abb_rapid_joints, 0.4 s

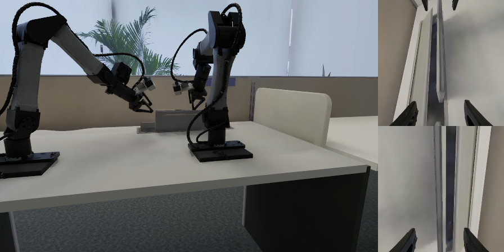R joints -2 69 52 -49 -10 -92, 276 -291 139, 41 16 -90, 91 -1 41, 57. L joints -48 103 60 8 21 43, 282 -93 131, 24 -81 -53, -91 0 -41, 56. Camera -734 -39 252, 95 -22 -20, -22 -97 0
T_ROB_R: MoveAbsJ [-2.4,69.4,51.7,-48.5,-10.4,-91.8], vmax, fine, tool0;
T_ROB_R: g_MoveTo 56.8;
T_ROB_L: MoveAbsJ [-48.0,102.6,59.8,8.0,21.1,43.4], vmax, fine, tool0;
T_ROB_L: g_MoveTo 56.4;

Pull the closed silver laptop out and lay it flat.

T_ROB_R: MoveAbsJ [-1.8,70.9,50.7,-45.7,-10.2,-91.0], vmax, fine, tool0;
T_ROB_R: g_MoveTo 55.9;
T_ROB_L: MoveAbsJ [-48.2,104.9,61.2,8.9,21.2,43.3], vmax, fine, tool0;
T_ROB_L: g_MoveTo 55.5;
